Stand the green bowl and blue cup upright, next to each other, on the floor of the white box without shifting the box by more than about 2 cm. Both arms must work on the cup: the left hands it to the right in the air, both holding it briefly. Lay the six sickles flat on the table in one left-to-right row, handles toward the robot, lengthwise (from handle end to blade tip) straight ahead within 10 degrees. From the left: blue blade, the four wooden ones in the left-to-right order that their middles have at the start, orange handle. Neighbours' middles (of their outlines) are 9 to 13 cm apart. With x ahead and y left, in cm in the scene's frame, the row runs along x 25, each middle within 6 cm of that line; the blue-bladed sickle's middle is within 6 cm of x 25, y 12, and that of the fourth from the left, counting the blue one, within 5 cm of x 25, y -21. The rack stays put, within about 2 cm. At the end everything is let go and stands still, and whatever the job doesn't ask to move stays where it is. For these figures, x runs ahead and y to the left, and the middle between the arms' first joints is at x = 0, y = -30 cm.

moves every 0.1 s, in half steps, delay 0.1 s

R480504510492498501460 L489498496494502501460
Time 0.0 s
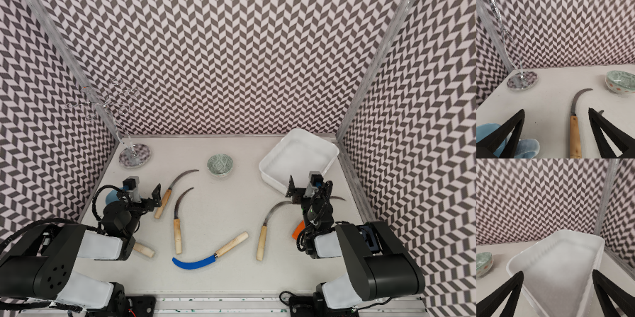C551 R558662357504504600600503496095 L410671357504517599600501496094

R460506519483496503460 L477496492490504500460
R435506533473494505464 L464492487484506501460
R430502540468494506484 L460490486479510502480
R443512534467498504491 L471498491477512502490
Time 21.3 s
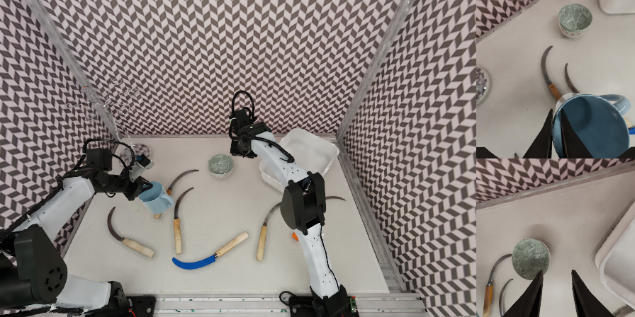C551 R501670390489589545599516494039 L416668353545578544572498431011

R460516486507476505500
R461494493511478508500
R466480496513482508500
R472472497513484508500
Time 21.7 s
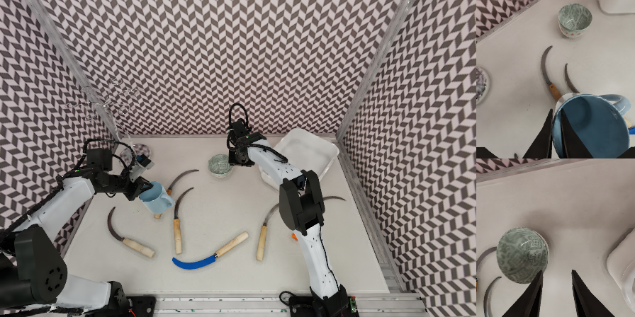C551 R497678387485589542599516502039 L416668353545578544572498431011

R476470496511486506500
R477470494511486506500
R477468492509486506500
R479474490509488506500
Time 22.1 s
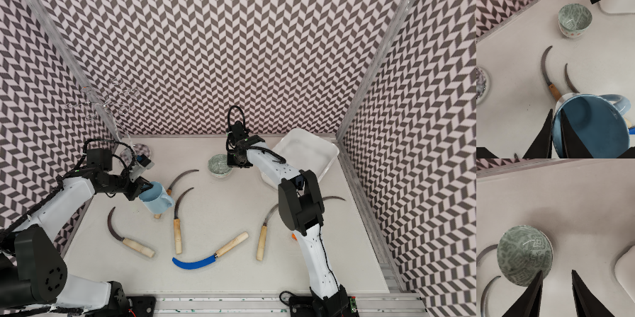C551 R495680387482589542598517507039 L416668353545578544572498431011

R481472490509488506500
R483470491507490505500
R487462494507492505500
R489456496509494506500
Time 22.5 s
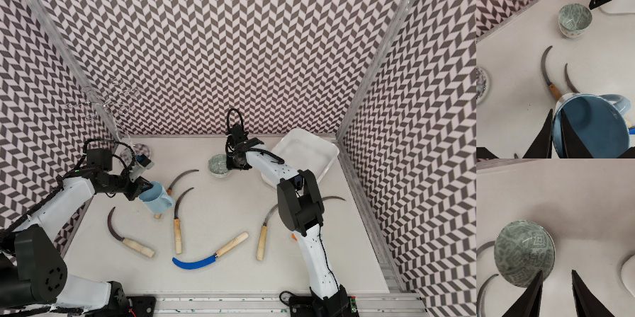C551 R494682387481589542598517510039 L416668353545578544572498431011

R489456496509494506500
R489456496509496506500
R491458494507496505500
R491462496507496503500
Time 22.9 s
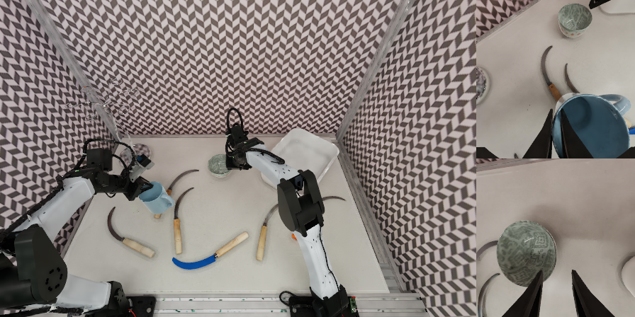C551 R493680386479588543598518511039 L416668353545578544572498431011

R494476497506496503500
R498494498
R502508498
R502510500
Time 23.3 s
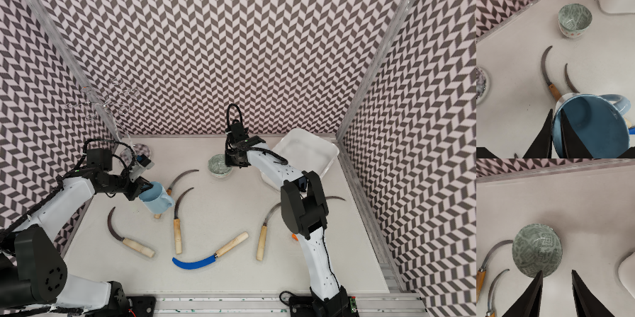C551 R492676386477586545597519513039 L416668353545578544572498431011

R502508500
R502508500
R502508500
R502508500
R502508500
R502508500
R502508500
R507518516
R513528531498502498500
R505548538
R500556535
R497556526
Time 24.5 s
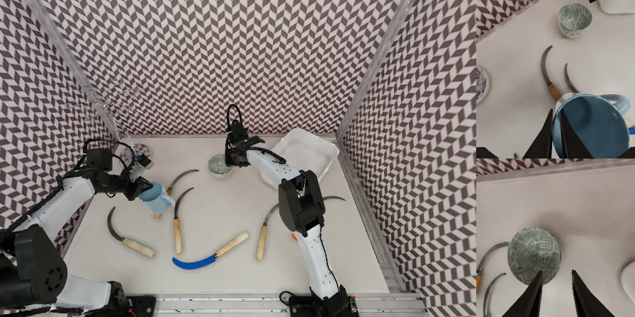C551 R493681389478587544597518513039 L416668353545578544572498431011

R491542525500500500500
R490522522
R490514522
R490514519
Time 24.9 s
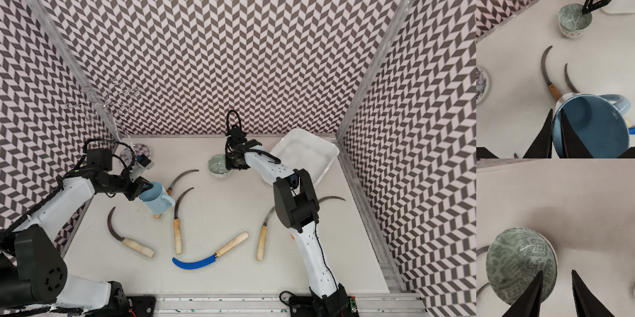C551 R492687391479588543598518512039 L416668353545578544572498431011

R490516519
R490522519
R493522517
R491522517
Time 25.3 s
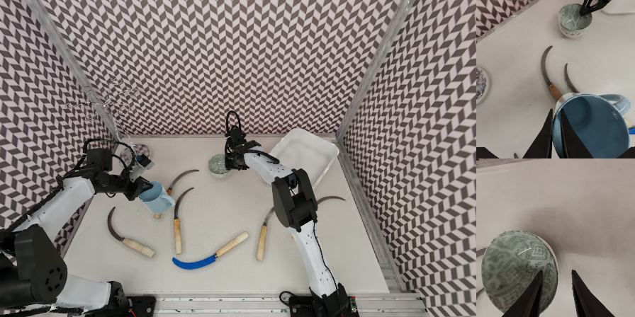C551 R492690392478588543598518512039 L416668353545578544572498431011

R493516515502502500500
R493510515
R495504513
R498502512
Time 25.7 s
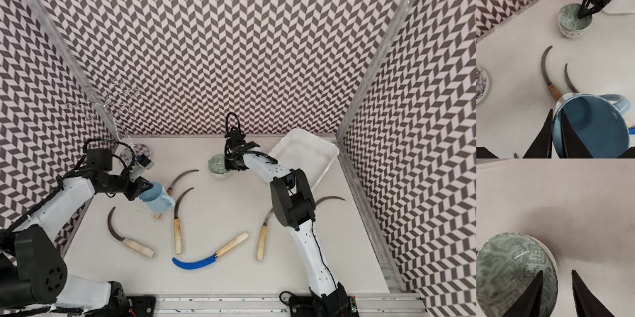C551 R491691393478587543598518513039 L416668353545578544572498431011

R498504510
R498506510
R499506506
R501506504
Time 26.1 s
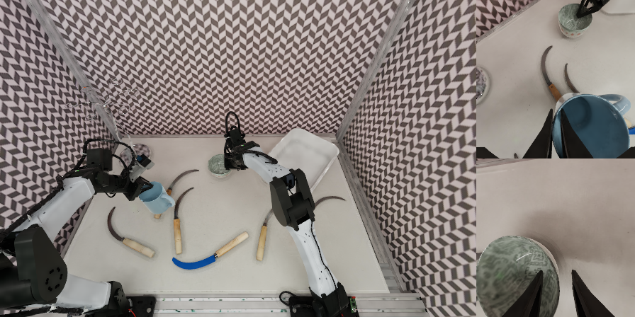C551 R491691394478587544598518513039 L416668353545578544572498431011

hold
R502498502
hold
hold
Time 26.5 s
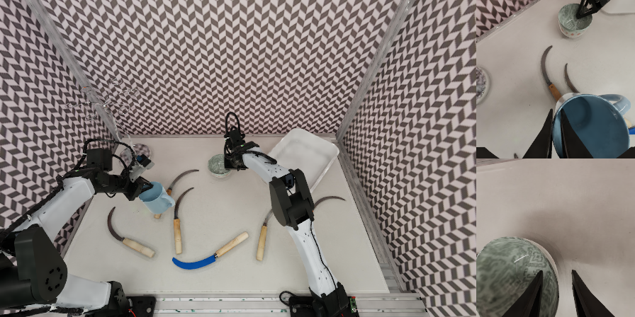C551 R491692394479587544598518512039 L416668353545578544572498431011

hold
R500498502500500500461
R500498502500500500461
R500500500500500500483
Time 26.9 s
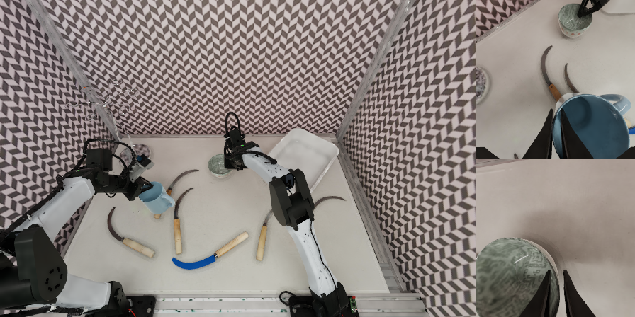C551 R491691394479587544598518512008 L416668353545578544572498431011

R500500498500500500493
R500500498500500500493
R500500498500500500493
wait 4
R500492498
R500484498
R500474498
R502466498
R502466498
R500466502
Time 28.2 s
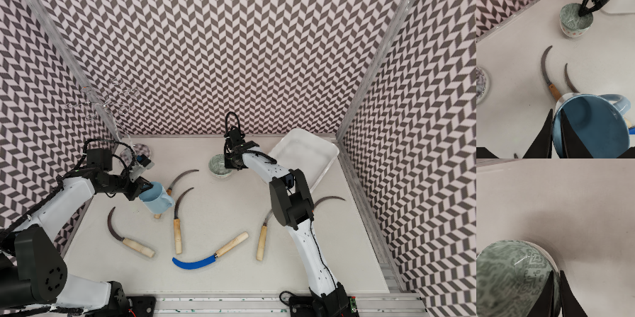C551 R491691394480588543598517511008 L416668353545578544572498431011

R497466506
R495466507
R494466509505498505493
R492466509505498505493
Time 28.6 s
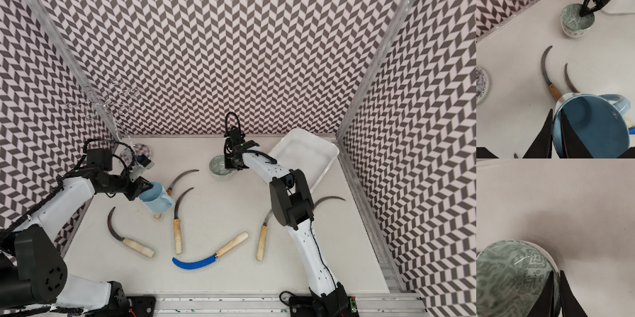C551 R492691393481589542598516511008 L416668353545578544572498431011

R492468509505498505493
R493476507503498505493
R495484503
R496490499
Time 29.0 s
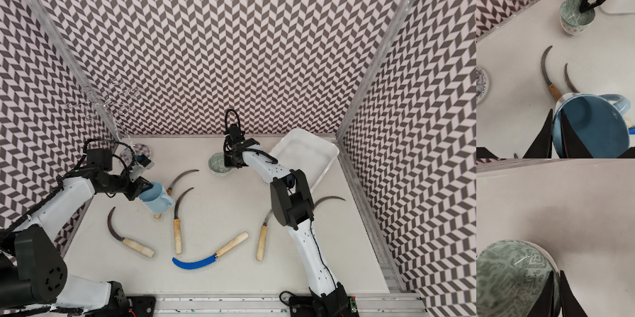C551 R491688394480587544598517511008 L416668353545578544572498431011

R496496497
hold
hold
hold
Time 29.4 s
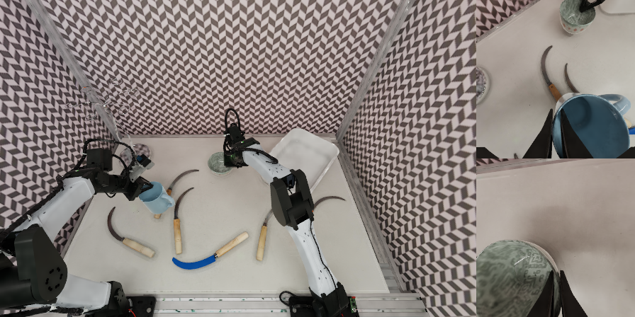C551 R491688394479588544598518512008 L416668353545578544572498431011

hold
R503474494 L512498500
R506448491 L522498502
R509420485502506500493 L536496503500502500490
R511390484506510501493 L540494505502504500490
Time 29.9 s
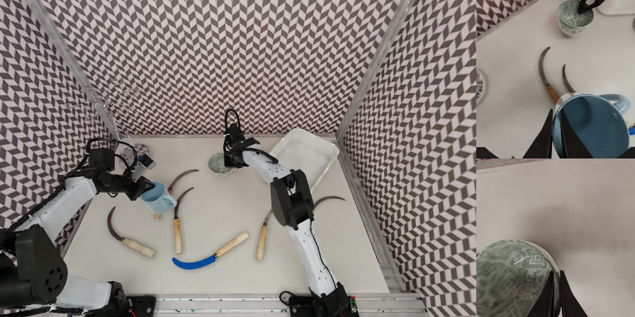C551 R491687393480589541598517511008 L420668353546578543571496430011

R513372484508514501493 L541494508502504502490
R512396490506514501493 L523494506
R528414489504518501493 L525494509504506503490
R548432484498522498493 L528492513504510503490
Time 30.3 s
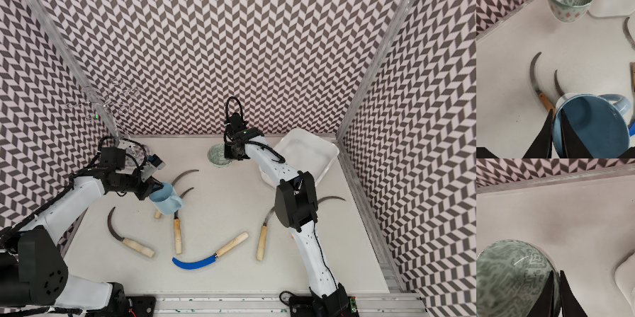C551 R492670393479586546598520507008 L427668352549578540568495427011

R563436479497526495493 L538490515506514503490
R579442488499528496493 L544486516506518503490
R597448502503530496493 L544480516508520501490
R608460508505530497493 L544480516508520501490
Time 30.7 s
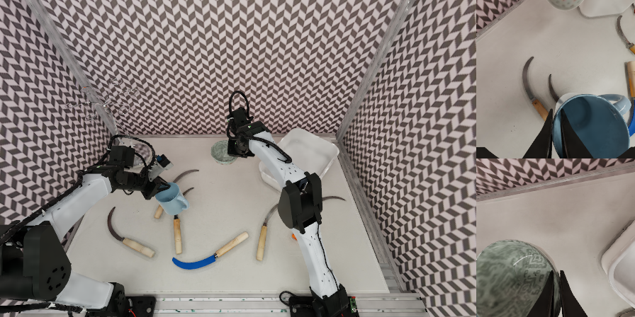C551 R500663390484587546598519497008 L434668353552578536562496421011

R582480505503524496493 L531484510506516501490
R574496506501522496493 L531486506504516501490
R573500510502522498493 L538484505504518501490
R584498509502524498493 L548482507504522499490
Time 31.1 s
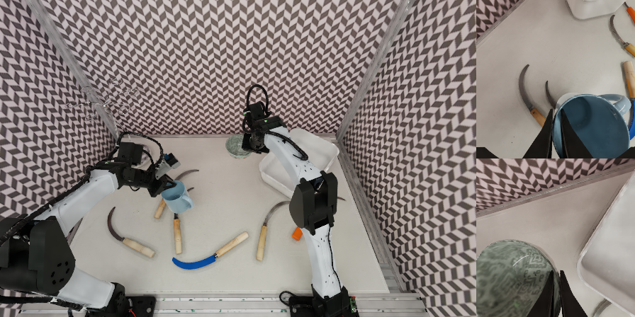C551 R514662391491588546597518486008 L440668354554578533556497417011

R565488510506520499493 L536484505504518499490
R574480518510522500493 L536484505502518498490
R578480517511522498493 L538484505502520498490
R588486516509524498493 L550482505503522496490
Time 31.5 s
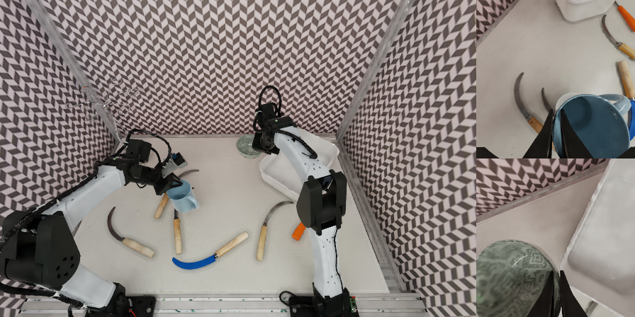C551 R525662392495588546596517476008 L446667355556578528548497412011

R565488514507520497493 L538484503503518496490
R572490515507522497493 L536486501503518496490
R577490512507522497493 L540484503502520498490
R591490513507524497493 L550484505503524496490
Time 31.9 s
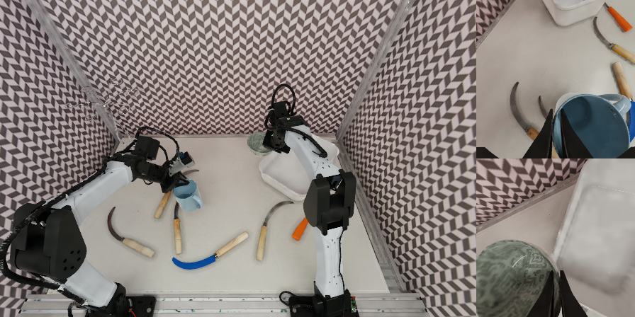C551 R536662394500588547593517468008 L452667356559577524541497409011

R570488509507520497493 L538484501503520496490
R575486512507522497493 L537486499503518496490
R577486512507522497493 L539486499500520498490
R589488513507524497493 L550482503503524496490
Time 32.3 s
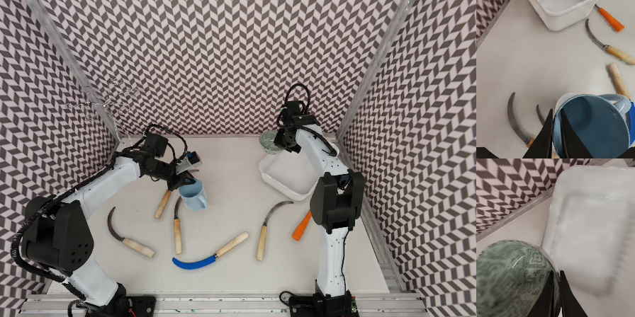C551 R548662395505588547589517459008 L458666356561577519533498406011

R567488510507520497493 L538484501503518496490
R575488512507522497493 L535486496501518496490
R577490514505522497493 L537486497500520498490
R588490516505524497493 L549484501501524496490
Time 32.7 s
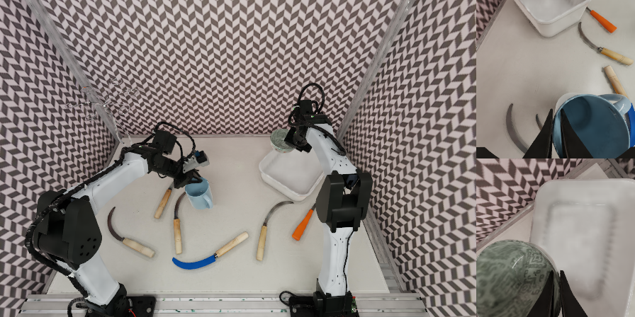C551 R559661396509588547585518451008 L464665357562577514524498403011

R566494516505520497493 L539488497501520496490
R571528513501522496493 L538488495498520498490
R568562508494522497493 L540488495498520498490
R573578512494524497493 L549486499501524496490
